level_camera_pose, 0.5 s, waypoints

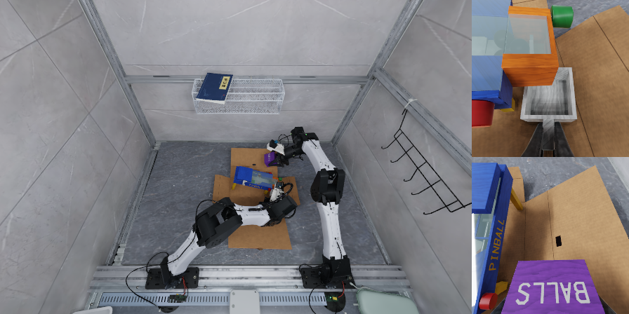R 188 785 631, -77 63 6, 9 2 100, 57. L 196 861 447, 18 61 77, 97 3 -25, 9. Camera 889, 1 77 64, 100 -1 0
R547696408423563506509502600057 L549715362518561577597503475009

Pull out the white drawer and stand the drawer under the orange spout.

R547696408423563506509502600047 L550716369512559580599501485000
